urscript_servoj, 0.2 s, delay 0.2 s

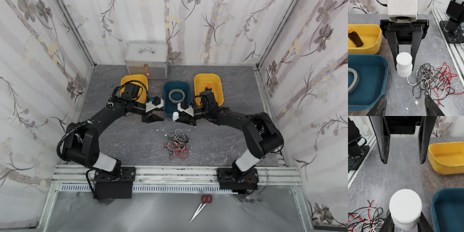R joints 29 92 45 6 -55 -35, 254 -6 136, -1 92 -38, 100 1 -1, 29. L joints -19 83 54 -32 55 54, 251 76 175, 0 -86 -50, -100 0 1, 53. Camera -193 6 963, 48 1 -88, 1 -100 0
servoj([0.5060, 1.6048, 0.7854, 0.0971, -0.9575, -0.6145]) # right
rq_move(177) # right
servoj([-0.3304, 1.4538, 0.9508, -0.5572, 0.9675, 0.9455]) # left
rq_move(114) # left

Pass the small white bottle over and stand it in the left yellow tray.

servoj([0.5056, 1.6030, 0.7832, 0.1050, -0.9543, -0.6127]) # right
rq_move(255) # right
servoj([-0.4709, 1.5120, 0.9249, -0.3044, 0.8602, 0.7035]) # left
rq_move(117) # left
